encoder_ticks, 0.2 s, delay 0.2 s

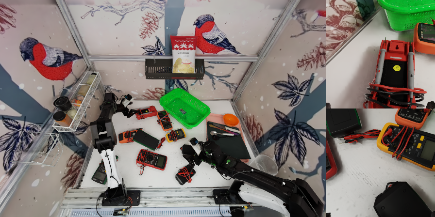R joints 43 60 25 -2 -4 0, 223 -83 109, 53 59 -61, 72 -69 -4, 89. L joints 13 132 109 -34 55 55, 555 295 127, 48 -71 -51, -84 -53 -5, 89. Camera -91 91 887, 64 -2 -77, -1 -100 1
2541,2727,2330,2026,2003,2044,89,2200,3548,3285,1666,2671,2674,89

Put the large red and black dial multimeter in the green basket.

2708,2955,2476,2029,1931,1934,89,2182,3769,3678,1262,2707,2889,89
